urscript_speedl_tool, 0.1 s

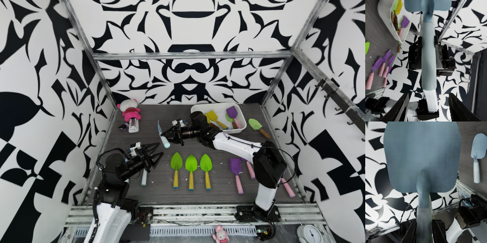R -89 629 406, -98 18 -8, 19 93 -32, 20. L -101 606 324, 76 7 64, -16 -94 29, 55. Camera 895, 0 78 62, 100 0 0

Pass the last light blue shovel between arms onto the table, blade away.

speedl(in_tool([0.000, 0.000, 0.000, 0.00, 0.00, 0.00]), a=5) # right
rq_move(255) # right
speedl(in_tool([-0.002, -0.003, -0.002, -0.03, 0.02, 0.00]), a=5) # left
rq_move(107) # left
